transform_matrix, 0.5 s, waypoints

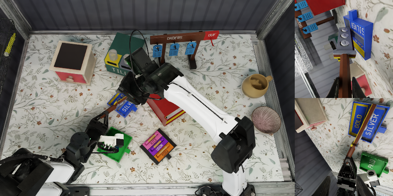R 333 73 195, 11 57 -82, -44 -71 -55, 38. L 292 155 88, 90 -35 -26, -11 40 -91, 18. Camera 1 2 928, 40 -1 -92, -1 -100 1
right matrix: 0.892 -0.438 0.115 0.333 -0.421 -0.709 0.566 0.073 -0.166 -0.553 -0.817 0.195; gripper: 0.038
left matrix: -0.427 -0.111 0.898 0.292 -0.847 0.398 -0.353 0.155 -0.318 -0.911 -0.264 0.088; gripper: 0.018

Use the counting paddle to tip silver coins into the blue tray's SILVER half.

right matrix: 0.866 -0.499 -0.033 0.313 -0.415 -0.754 0.509 0.078 -0.279 -0.427 -0.860 0.158
left matrix: -0.411 0.067 0.909 0.295 -0.776 0.499 -0.387 0.154 -0.479 -0.864 -0.153 0.103; gripper: 0.004
